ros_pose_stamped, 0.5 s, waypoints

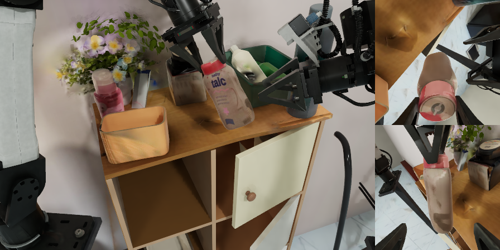R 262 -71 135, 9 95 -31, 95 -17 -24, 86. L 285 36 179, -17 -46 -87, -21 -85 49, 45. Camera -243 2 428, 79 13 -60, 12 -99 -6
right_pose: {position: {x: 0.2621, y: -0.0709, z: 0.1350}, orientation: {x: -0.665, y: -0.463, z: -0.380, w: 0.447}}
right_gripper: {position: 0.0859}
left_pose: {position: {x: 0.2846, y: 0.0359, z: 0.1794}, orientation: {x: 0.960, y: -0.122, z: -0.055, w: 0.246}}
left_gripper: {position: 0.0448}

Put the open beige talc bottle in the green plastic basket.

right_pose: {position: {x: 0.2656, y: -0.0443, z: 0.1256}, orientation: {x: -0.666, y: -0.462, z: -0.378, w: 0.447}}
right_gripper: {position: 0.0867}
left_pose: {position: {x: 0.2879, y: 0.0220, z: 0.1703}, orientation: {x: 0.937, y: -0.135, z: -0.080, w: 0.311}}
left_gripper: {position: 0.0000}
